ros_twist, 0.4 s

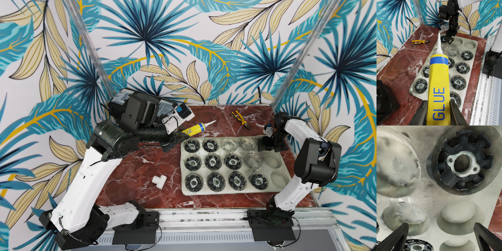R 316 -371 80, 0 1 -100, -2 -100 -1, 91. L 195 86 415, 37 -74 -56, -91 -41 -7, 28. Camera -123 87 862, 62 -2 -79, -2 -100 2

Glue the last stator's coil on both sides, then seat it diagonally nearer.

right_twist: {linear: {x: 0.130, y: -0.065, z: -0.061}, angular: {x: -0.01, y: 0.00, z: 0.01}}
right_gripper: {position: 0.092}
left_twist: {linear: {x: 0.000, y: 0.000, z: 0.000}, angular: {x: 0.00, y: 0.00, z: 0.00}}
left_gripper: {position: 0.025}
